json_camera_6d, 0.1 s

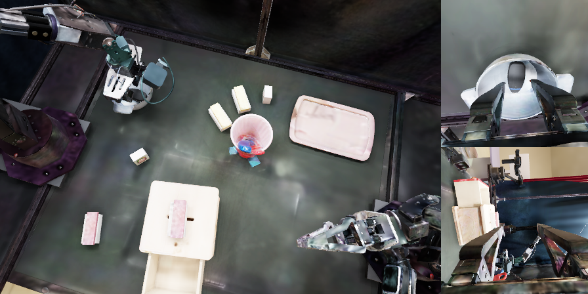R 146 160 471, -97 23 -7, -1 -33 -94, 58. L -243 -153 782, 0 33 94, -27 91 -32, 41. Camera 723, 0 -33 -94
{"right": {"position": [0.146, 0.160, 0.471], "rotation": [0.238, 0.915, -0.326, -0.011, -0.333, -0.943], "gripper": 0.058}, "left": {"position": [-0.243, -0.153, 0.782], "rotation": [0.963, 0.254, -0.092, -0.270, 0.909, -0.318], "gripper": 0.041}}

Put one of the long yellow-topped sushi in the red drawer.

{"right": {"position": [0.146, 0.160, 0.471], "rotation": [0.239, 0.914, -0.327, -0.011, -0.334, -0.942], "gripper": 0.058}, "left": {"position": [-0.237, -0.171, 0.736], "rotation": [0.967, 0.235, -0.095, -0.253, 0.916, -0.311], "gripper": 0.042}}
